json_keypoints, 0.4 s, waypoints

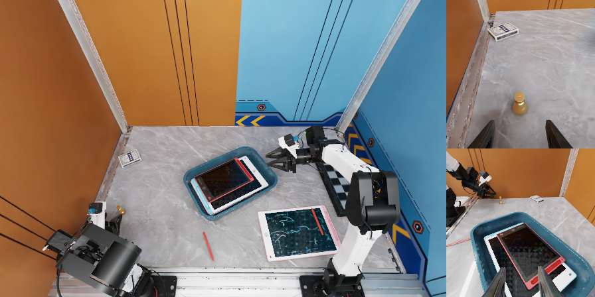R 384 -121 202, 4 97 -24, 100 -5 0, 36. L 220 464 65, 89 -8 -46, -9 -100 1, 56. Camera -126 54 875, 64 0 -77, 0 -100 0
{"right": {"points": [378.5, -237.3, 230.1, 355.7, -119.6, 201.7, 411.8, -122.1, 201.7]}, "left": {"points": [113.6, 473.2, 120.4, 216.6, 426.1, 65.7, 223.1, 501.4, 65.2]}}

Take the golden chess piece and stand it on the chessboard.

{"right": {"points": [378.5, -237.3, 230.1, 356.0, -119.6, 201.7, 411.5, -122.1, 201.7]}, "left": {"points": [143.0, 471.8, 66.5, 246.0, 425.0, 11.5, 252.2, 500.6, 11.0]}}
